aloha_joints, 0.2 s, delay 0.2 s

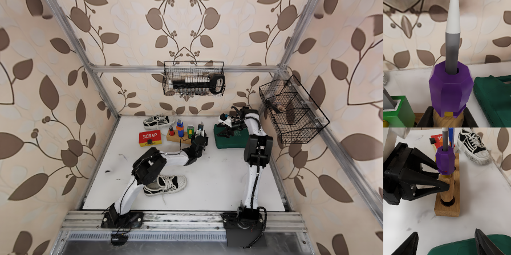R joints -7 135 121 -76 -58 -89, 472 -213 157, 10 85 -52, 99 -13 -2, 68. L joints -51 135 89 32 -40 -8, 477 -105 139, 97 -17 -17, -17 -99 0, 30. Camera -123 -57 912, 63 1 -77, 1 -100 -1
[-0.890, 2.359, 1.561, 0.564, -0.702, -0.148, 0.32, -0.116, 2.348, 2.112, -1.326, -1.019, -1.545, 0.73]

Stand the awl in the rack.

[-0.886, 2.374, 1.551, 0.583, -0.691, -0.153, 0.00, -0.116, 2.348, 2.112, -1.326, -1.019, -1.545, 0.73]
